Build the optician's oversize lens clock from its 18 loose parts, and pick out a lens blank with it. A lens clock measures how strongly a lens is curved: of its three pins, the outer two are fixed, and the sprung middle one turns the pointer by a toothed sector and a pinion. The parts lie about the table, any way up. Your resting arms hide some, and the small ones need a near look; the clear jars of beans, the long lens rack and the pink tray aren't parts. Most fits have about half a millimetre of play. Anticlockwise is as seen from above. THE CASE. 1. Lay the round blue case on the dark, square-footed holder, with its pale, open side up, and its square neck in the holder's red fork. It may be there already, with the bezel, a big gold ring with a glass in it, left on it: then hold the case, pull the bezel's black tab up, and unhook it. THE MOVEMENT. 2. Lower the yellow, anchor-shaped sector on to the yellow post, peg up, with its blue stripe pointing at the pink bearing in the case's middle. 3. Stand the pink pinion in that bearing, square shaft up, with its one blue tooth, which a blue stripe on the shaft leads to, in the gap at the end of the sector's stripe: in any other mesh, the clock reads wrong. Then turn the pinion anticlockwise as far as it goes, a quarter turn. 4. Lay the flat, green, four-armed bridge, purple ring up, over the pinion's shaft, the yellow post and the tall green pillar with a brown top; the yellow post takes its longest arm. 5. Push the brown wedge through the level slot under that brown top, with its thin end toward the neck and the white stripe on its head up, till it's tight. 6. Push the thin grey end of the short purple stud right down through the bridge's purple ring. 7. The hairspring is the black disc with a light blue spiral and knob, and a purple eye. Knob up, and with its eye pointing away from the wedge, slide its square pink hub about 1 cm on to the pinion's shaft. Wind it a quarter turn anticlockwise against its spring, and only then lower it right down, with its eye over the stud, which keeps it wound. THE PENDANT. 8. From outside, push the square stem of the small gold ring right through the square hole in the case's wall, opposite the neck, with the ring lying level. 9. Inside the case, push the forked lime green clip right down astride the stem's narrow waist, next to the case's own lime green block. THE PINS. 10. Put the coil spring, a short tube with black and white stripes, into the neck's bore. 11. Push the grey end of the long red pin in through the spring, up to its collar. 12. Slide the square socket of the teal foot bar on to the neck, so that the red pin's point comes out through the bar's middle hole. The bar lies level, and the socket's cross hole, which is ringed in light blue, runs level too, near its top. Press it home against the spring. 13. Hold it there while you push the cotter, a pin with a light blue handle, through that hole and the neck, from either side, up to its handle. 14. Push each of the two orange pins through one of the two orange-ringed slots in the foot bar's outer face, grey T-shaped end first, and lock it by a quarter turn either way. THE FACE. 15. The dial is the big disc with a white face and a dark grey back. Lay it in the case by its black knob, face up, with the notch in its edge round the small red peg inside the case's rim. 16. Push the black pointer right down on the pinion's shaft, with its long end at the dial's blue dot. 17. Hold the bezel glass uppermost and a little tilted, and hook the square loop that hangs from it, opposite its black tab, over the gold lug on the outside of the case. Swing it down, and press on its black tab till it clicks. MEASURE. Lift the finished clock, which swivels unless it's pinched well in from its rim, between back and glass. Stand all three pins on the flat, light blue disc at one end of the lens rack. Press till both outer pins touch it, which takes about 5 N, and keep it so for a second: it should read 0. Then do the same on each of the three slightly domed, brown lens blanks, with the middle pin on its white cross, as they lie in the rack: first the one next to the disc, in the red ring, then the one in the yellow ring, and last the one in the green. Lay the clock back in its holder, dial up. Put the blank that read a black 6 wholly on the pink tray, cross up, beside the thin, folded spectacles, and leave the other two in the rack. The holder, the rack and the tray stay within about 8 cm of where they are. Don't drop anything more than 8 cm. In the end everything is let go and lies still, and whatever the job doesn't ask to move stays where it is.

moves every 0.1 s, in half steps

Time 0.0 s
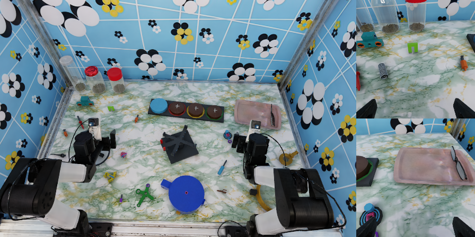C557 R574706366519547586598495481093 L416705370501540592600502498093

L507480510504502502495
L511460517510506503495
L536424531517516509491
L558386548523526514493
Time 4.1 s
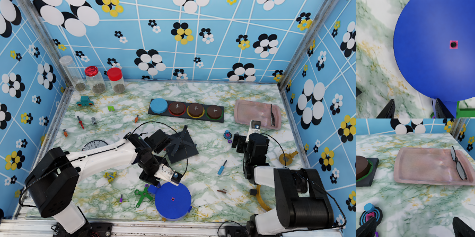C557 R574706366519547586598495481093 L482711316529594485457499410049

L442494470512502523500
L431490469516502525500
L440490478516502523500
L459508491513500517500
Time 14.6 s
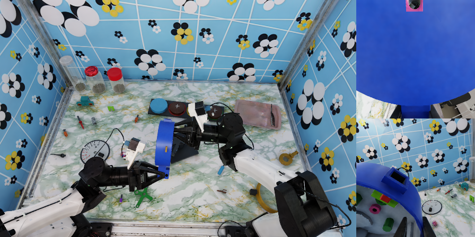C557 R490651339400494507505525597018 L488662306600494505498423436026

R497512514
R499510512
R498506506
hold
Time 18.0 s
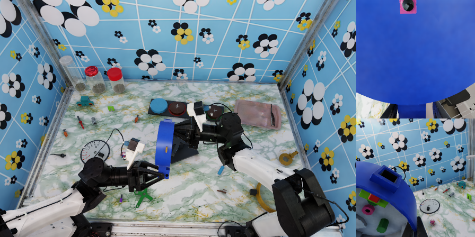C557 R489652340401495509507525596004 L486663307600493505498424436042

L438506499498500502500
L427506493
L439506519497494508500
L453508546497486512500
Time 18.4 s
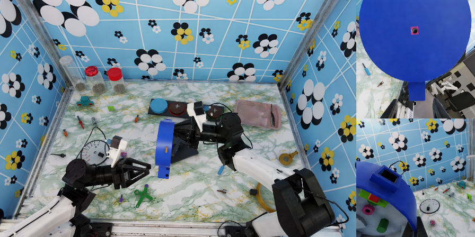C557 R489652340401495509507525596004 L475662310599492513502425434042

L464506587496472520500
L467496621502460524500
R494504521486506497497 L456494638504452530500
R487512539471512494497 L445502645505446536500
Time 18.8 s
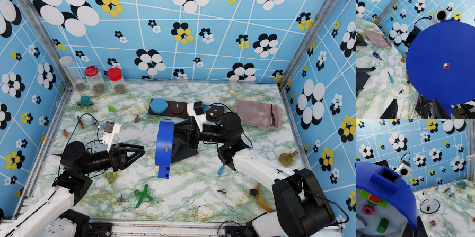C557 R489652341401495509507526596004 L470661325596500529520425436042

R481526568449522488497 L425514642501442542500
R475546588428528481497 L412516637501442546500
R475570592416534474497 L395526626498444552500
R476586586410536471497 L382532615492446557500
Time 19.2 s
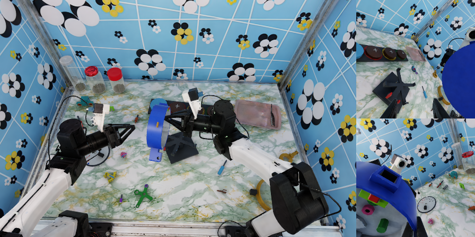C557 R486653353403505522521550584004 L455662350578520559556434450042

R486598573407540467497 L369538596489450561500
R491604563409540465497 L362538581485454563500
R502608548411542463497 L352542559477460566500
R509608537413542461497 L347544544471464568500
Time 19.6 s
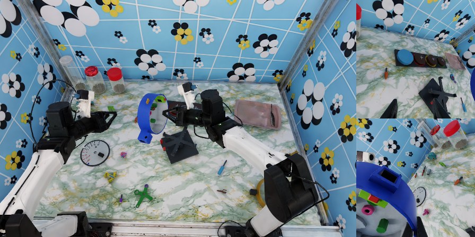C557 R484662363409526533541571557004 L437665364555540573580449468042

R518608521417542458497 L341544518465470569500
R525606510418542454497 L337546498459474567500
R536604493422542452497 L343544472453480564500
R545602483424544448497 L350540457448486560500
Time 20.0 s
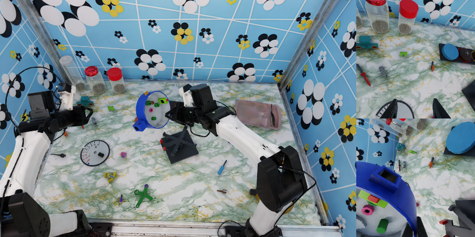C557 R487675368427558535565575513004 L408669369522567571597476493042

R556596466427544443497 L375532443448492550500
R565590457429542441497 L395526438451496542500
R576578442433542437497 L427522441458502531500
R585568433435540433497 L448518450466504523500
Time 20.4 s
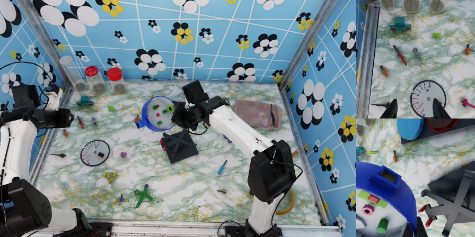C557 R494684366452583527581555477004 L392672363504582557600495500042

R596554420436540429497 L471512464477504514500
R604540412440536424497 L486506475485504507500
R601536410446532428497 L495500484490502505500
R598534412453526433497 L495496490494502502500
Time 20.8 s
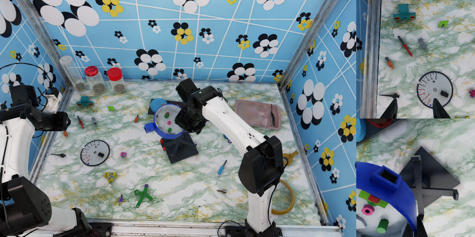C557 R505687359481597513585522453004 L390674360501586552600499499042

R577542428464516449497 L496494494
R556548446473508464497 L498494496
R535538463480502475497 L498494496
R524532468485500481497 L498498496
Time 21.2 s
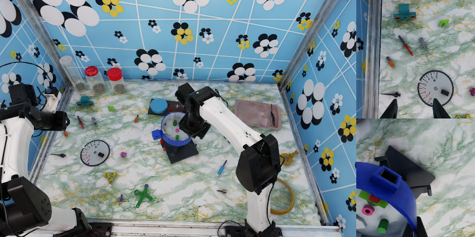C557 R511690354495600505584507446004 L389673359501586551600500499042

R518524475487498485497 L498502496
R516522475487498487497
R516522473487498487497
R516522473487496487497
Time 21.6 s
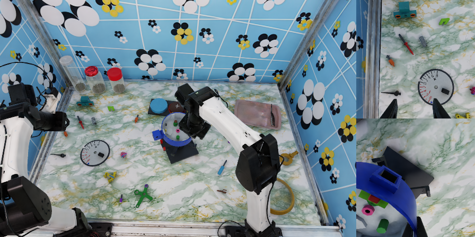C557 R511691354496600505584506446004 L389673359501587550600500499042

R514520475487496489497
R511514481489498493497
R507506489494498496497
R504500496
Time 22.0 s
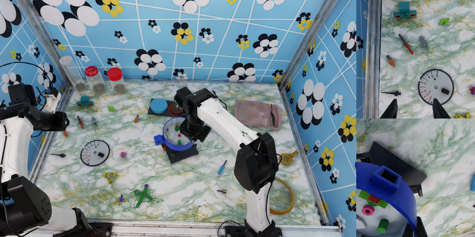C557 R513693351500600500584499446004 L389673359501587550600500499042

hold
hold
hold
hold
R500510502
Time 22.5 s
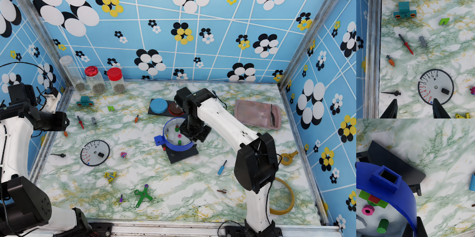C557 R513693351501600499584499446004 L389673359501587550600500499042

R500520500502498500497
R500518500
R498516504
R493510511506500502497
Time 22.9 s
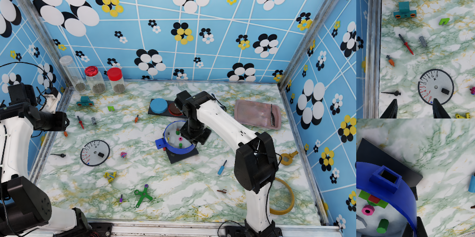C557 R514697349503600497585496447004 L389673359501587550600500499042

R493510511506500502497
R495510508
R494516506
R496514504
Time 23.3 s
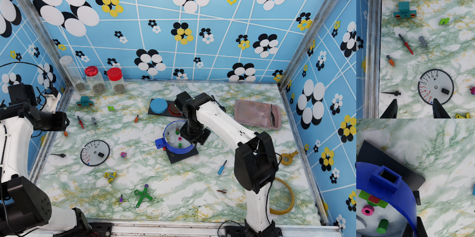C557 R514699350502600499585498447004 L389673359501587550600500499042

R496514502
R498514500
R498512500
R498506500
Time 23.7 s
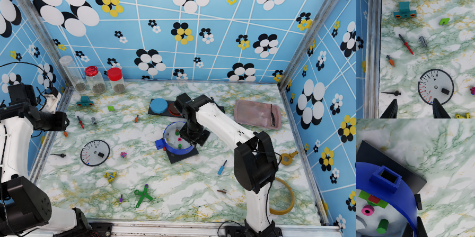C557 R514701350502600499585498447004 L389673359501587550600500499042

hold
hold
R498502500500500500514
R498500500500500500510
R500500500500500500507
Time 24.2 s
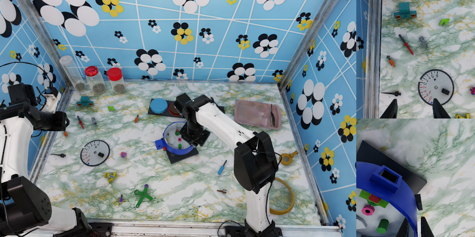C557 R513701350502600499585498447015 L389673359501586550600500499042

hold
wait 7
R500478500
R500456500
R496430502502498502500
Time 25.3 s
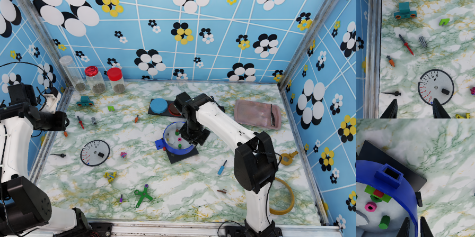C557 R513698351501600500585499447014 L389673359501586550600500499042

R492414501502496502500
R462424499510476505504
R430438497519456509500
R387468493525432512506
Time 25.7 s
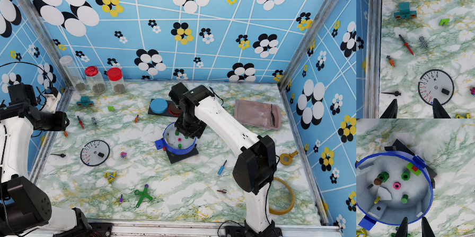C557 R506686352496600507591506458018 L389673359501586550600500499042

R357482495531416514500
R339494496537408515500
R329502497541406517500
R327510487541406517505
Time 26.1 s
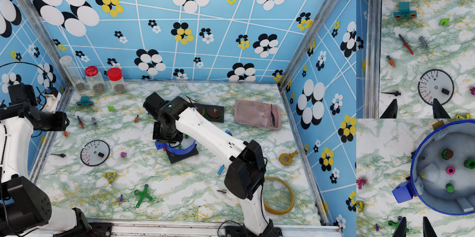C557 R482686346484597517599515504021 L389673359501586550600500499042

R328512481543408515505
R331516469543410515505
R332520459543412513500
R339526446541414513500
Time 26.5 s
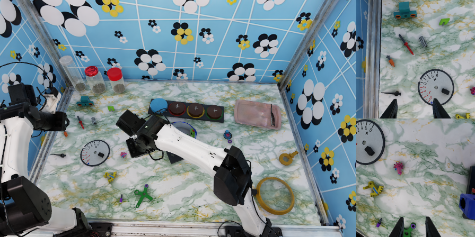C557 R458691338470593523585515550026 L389673359501586550600500499042

R345534438539416511500
R358544431537422509500
R370552426535426507500
R395558442529440506500
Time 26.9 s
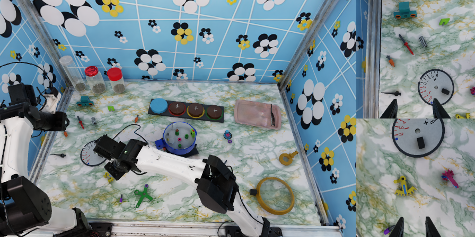C557 R440698326461589522561507579026 L389673359501586550600500499042

R419564460520454504500
R443556490514472505500
R454546507510484505500
R467524513507492508500
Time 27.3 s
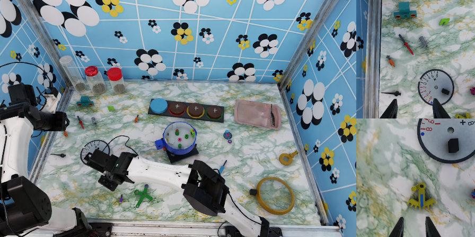C557 R432709320459589521545500589026 L389673359501586550600500499042

R473506510505496508500
R477490508505498510500
R477486508503498510500
R479486508503498510500
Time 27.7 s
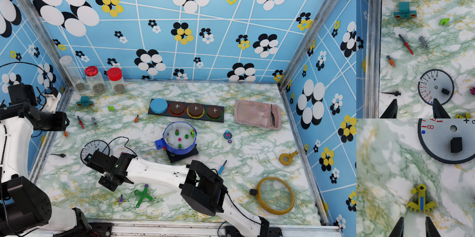C557 R431711320459589521544499590026 L389673359501586550600500499042

R479486508503498510500
R480488506503498510500
R484492505501500508500
R492498503
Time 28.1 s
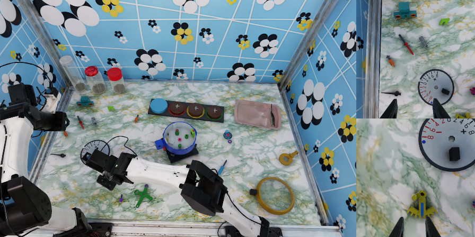C557 R429709321455586522544500590026 L389673359501586550600500499042

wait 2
R502504498
R502504498
R502504498
R502504500
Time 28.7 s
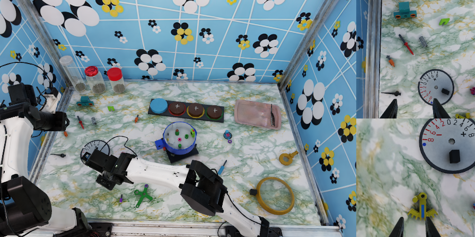C557 R428709321454586522544500590026 L389673359501586550600500499042

hold
hold
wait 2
R496512502500500498500
R490522505
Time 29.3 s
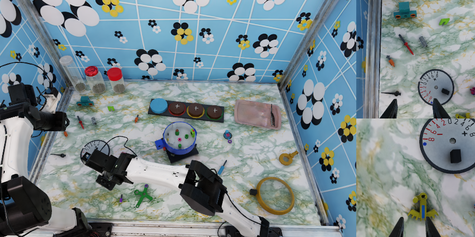C557 R428710321454586522544500590026 L389673359501586550600500499042

R488526505
R490526505
R490518507
R486510507502500500500
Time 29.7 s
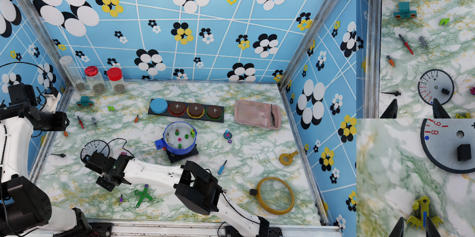C557 R427715321456587521544500590026 L389673359501586550600500499042

R485504507
R486506507
R492510505
R492512505
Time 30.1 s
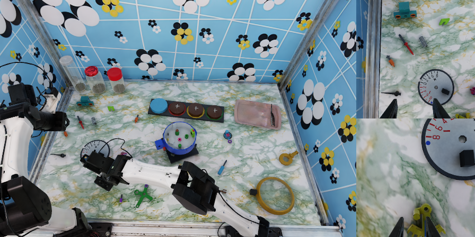C557 R425716322456587522544500590026 L389673359501586550600500499042

R494508502
R498504502
hold
hold
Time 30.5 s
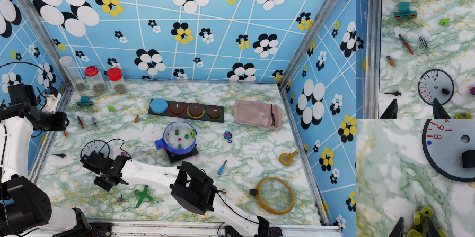C557 R424718322456587521544500590026 L389673359501586550600500499042

R500498502500500500474
R500498502500500500474
R500498500500500500489
R500498500500500500494
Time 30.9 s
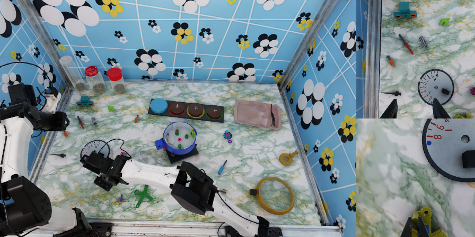C557 R424717322456587521544500590007 L389673359501586550600500499042

R500498500500500500494
R500498500500500500494
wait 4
R502478500
R502454500
R507426512502498502494
R514406521504494504494
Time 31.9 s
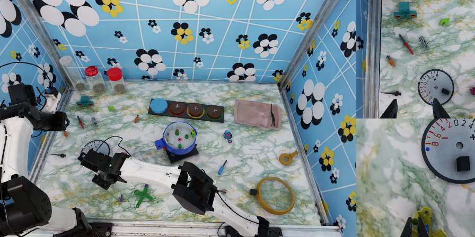C557 R423714322456587521544500590007 L389673359501586550600500499042

R546394549506486504494
R574376575508478501494
R601364593510470503494
R618370595510464501494
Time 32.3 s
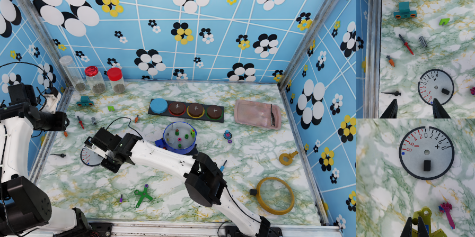C557 R434699336454586521537497593007 L389673359501586550600500499042

R632396578508458497494
R639424558506452494494
R647446539501448492494
R651450529501446492494
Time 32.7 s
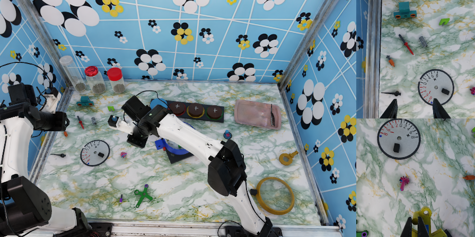C557 R456688351454587516522494597007 L389673359501586550600500499042

R654452516500444498494
R655456506498444502494
R637478488492448505494
R617498477490452505494
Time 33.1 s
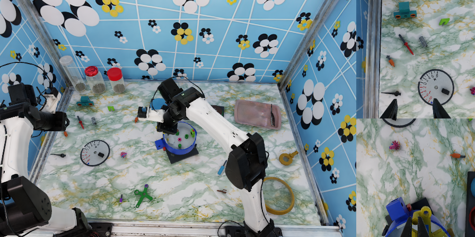C557 R478684359453588507505494600007 L389673359501586550600500499042

R575524464488460505494
R543536461488468505494
R515532463492476507494
R504524472497484508494
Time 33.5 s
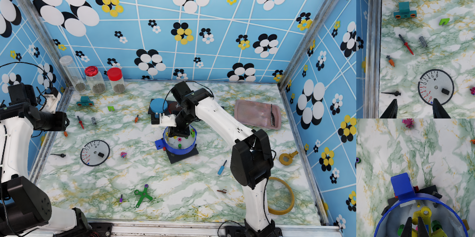C557 R489693356454589495491501600007 L389673359501586550600500499042

R498508480501490510494
R497496486503494510494
R497482490503496510494
R497476490503496508494
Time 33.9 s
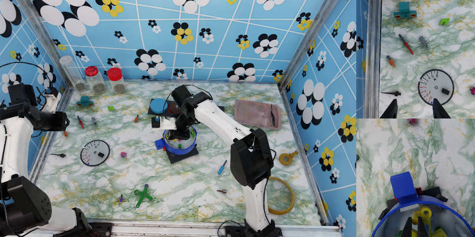C557 R489696356454589494489501599007 L389673359501586550600500499042

R499476486501496508494
R499476486501496508494
R501478486500498506494
R501486492
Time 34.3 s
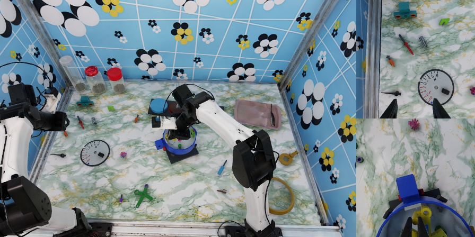C557 R488693355451587494487499599007 L389673359501586550600500499042

R502496496
R502506498
R502508498
R502508500
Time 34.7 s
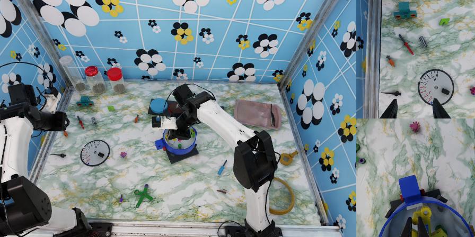C557 R488692354451587494487499599007 L389673359501586550600500499042

R502504500
R502504500
R502504500
R500504500
R500504500
R500504500
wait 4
R502510502496502498494
R502514502494502498494
R502516504494502498494
R502518504492504499494
R500518502494504500494
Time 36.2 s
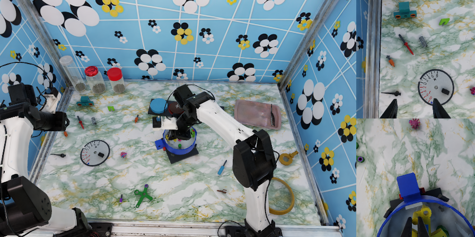C557 R489694355451587493488501599007 L389673359501586550600500499042

R498512502
R498510500
R498508500
R498508500
R498508500
R498508500
R498508500
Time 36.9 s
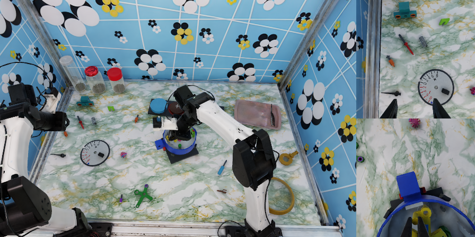C557 R489695354451587492489503599007 L389673359501586550600500499042

R498506500
R498504500
hold
hold
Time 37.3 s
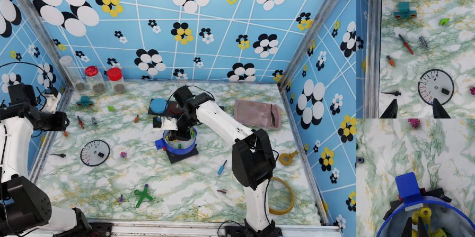C557 R489696354451587492489503599007 L389673359501586550600500499042

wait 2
R500502500
R500506500
R500508500
R500510500
R500510502
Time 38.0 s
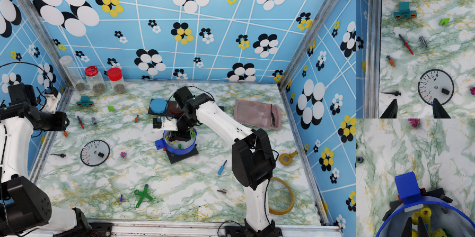C557 R489697354451587492489504599007 L389673359501586550600500499043

R500512502
R500516500
R500520500
R500516500
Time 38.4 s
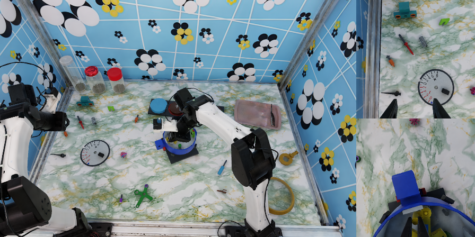C557 R489699355451587492490503599007 L389673359501586550600500499043

R498514500
R500514500
R500512500
R500508500
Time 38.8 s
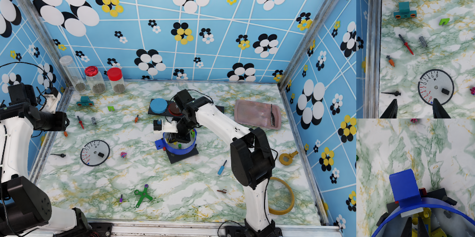C557 R489700355451587492490503599007 L389673359501586550600500499043

R500504500
R500504498
R500504500
R500504500
R500504500
R500504500
R500504500
hold
R500504498
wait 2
R500502500
R500500500
R500500500500500500514
R500500500500500500506
hold
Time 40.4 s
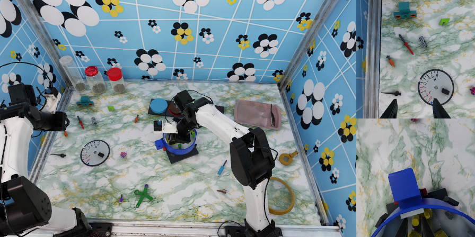C557 R489702355451587491490504599015 L389673359501586550600500499043

R500492502
R500492500
R500492500
R500492500
R500492500
R500492502
R500492502
R500492502
R498492502
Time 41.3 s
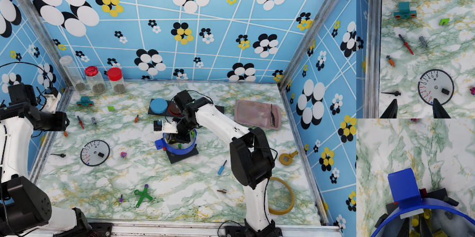C557 R489702355451587491490504599013 L389673359501586550600500499043

R498492502
R498496500
R500496500
hold
R512480501
